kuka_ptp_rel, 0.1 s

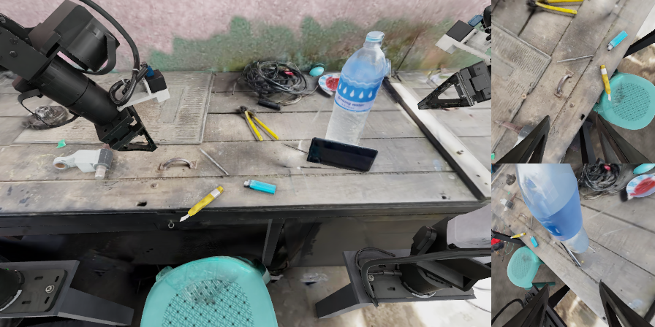R joints -34 89 85 -87 -39 -65, 276 -446 222, 35 54 -77, 57 -77 -28, 66. L joints -42 85 72 -52 7 16, 248 140 167, 24 -37 -90, -86 -52 -2, 62. Camera -95 -56 483, 64 -3 -77, -3 -100 1

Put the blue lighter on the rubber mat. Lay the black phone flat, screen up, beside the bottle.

R: PTP_REL {A1 -0.26, A2 1.41, A3 -0.47, A4 -0.54, A5 -0.52, A6 -2.88}
R: GRIP(61.3)
L: PTP_REL {A1 -1.31, A2 2.28, A3 0.74, A4 1.15, A5 0.44, A6 1.21}
L: GRIP(60.4)
